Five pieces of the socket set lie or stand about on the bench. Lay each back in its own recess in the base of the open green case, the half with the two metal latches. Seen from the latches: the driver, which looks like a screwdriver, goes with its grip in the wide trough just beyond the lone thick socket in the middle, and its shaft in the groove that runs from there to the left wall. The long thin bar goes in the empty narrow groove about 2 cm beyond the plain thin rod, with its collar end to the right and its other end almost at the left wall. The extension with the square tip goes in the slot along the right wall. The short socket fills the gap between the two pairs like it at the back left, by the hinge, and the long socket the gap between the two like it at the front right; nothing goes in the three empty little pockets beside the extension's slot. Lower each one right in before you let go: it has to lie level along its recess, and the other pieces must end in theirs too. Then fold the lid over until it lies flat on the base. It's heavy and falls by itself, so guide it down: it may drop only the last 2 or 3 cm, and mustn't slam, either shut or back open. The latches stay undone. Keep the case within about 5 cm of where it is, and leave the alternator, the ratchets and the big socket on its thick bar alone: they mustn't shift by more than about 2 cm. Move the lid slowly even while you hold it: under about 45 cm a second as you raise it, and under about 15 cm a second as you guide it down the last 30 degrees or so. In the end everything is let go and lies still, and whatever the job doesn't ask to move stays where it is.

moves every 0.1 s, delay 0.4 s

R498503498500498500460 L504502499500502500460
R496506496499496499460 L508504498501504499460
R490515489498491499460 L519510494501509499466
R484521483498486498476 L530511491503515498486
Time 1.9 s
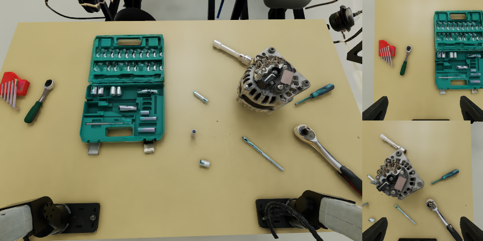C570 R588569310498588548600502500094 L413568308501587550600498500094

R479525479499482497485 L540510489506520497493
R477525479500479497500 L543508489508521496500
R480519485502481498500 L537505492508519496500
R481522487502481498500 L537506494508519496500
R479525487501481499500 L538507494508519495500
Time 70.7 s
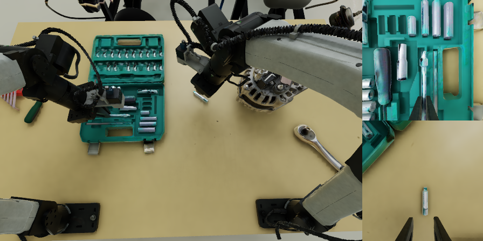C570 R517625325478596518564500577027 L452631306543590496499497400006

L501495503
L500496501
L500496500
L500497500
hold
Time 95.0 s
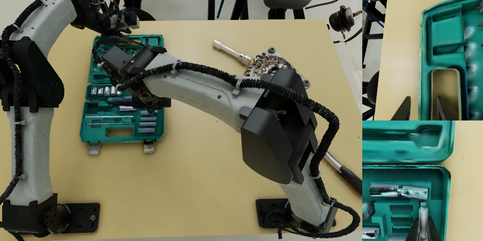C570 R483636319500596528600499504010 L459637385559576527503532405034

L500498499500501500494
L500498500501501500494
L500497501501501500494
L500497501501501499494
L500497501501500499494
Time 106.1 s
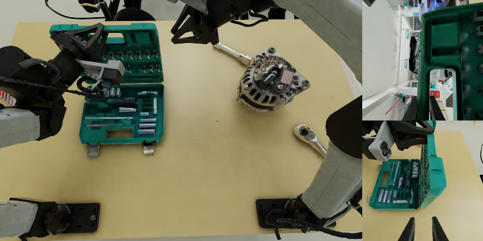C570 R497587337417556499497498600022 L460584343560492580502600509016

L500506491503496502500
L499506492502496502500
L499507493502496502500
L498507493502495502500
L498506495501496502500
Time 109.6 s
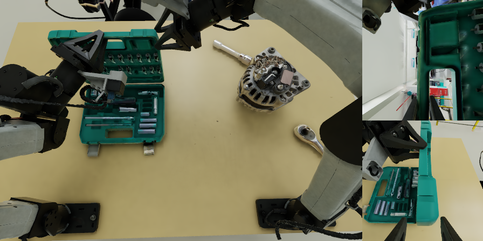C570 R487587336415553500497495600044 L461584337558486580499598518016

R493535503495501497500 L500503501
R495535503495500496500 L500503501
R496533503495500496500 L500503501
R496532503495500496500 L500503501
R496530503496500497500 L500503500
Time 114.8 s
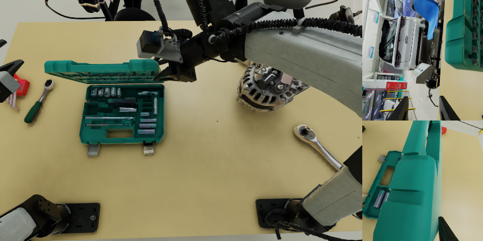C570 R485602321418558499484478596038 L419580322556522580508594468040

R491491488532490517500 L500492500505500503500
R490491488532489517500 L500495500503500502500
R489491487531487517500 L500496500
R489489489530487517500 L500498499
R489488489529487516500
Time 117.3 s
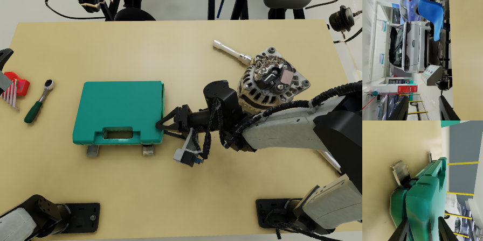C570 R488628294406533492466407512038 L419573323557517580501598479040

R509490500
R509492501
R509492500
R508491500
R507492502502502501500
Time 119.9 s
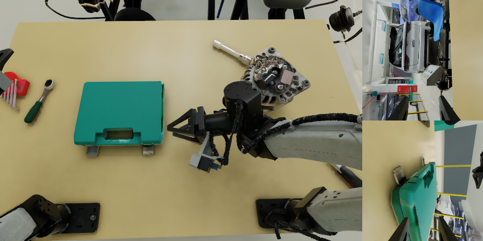C570 R496621290405529491471405508038 L419573323557517580501598478040

hold
hold
hold
hold
hold
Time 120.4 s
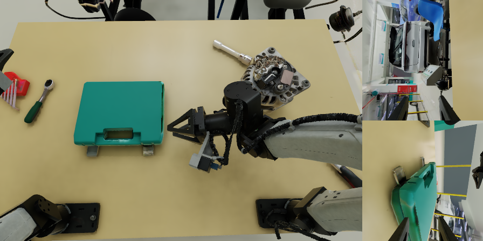C570 R496621290405529491471405508038 L419573323557517580501598478040

hold
hold
hold
hold
hold
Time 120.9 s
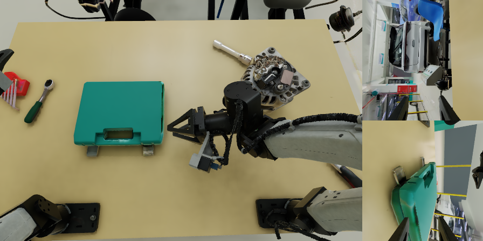C570 R496621290405529491471405508038 L419573323557517580501598478040

done
